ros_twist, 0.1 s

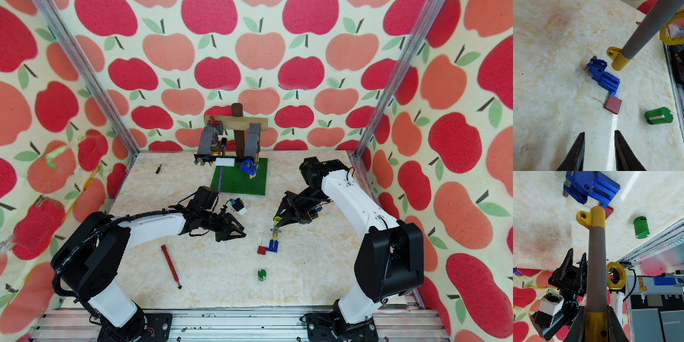R 255 -125 183, -21 67 -72, -96 -30 0, 19. L 268 1 78, -3 -81 -58, -92 -20 33, 29. Camera -59 -56 798, 65 0 -76, 0 -100 0

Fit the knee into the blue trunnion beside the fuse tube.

right_twist: {linear: {x: -0.001, y: -0.002, z: -0.015}, angular: {x: -0.03, y: 0.07, z: -0.03}}
right_gripper: {position: 0.000}
left_twist: {linear: {x: 0.000, y: 0.000, z: 0.000}, angular: {x: 0.00, y: 0.00, z: 0.00}}
left_gripper: {position: 0.029}
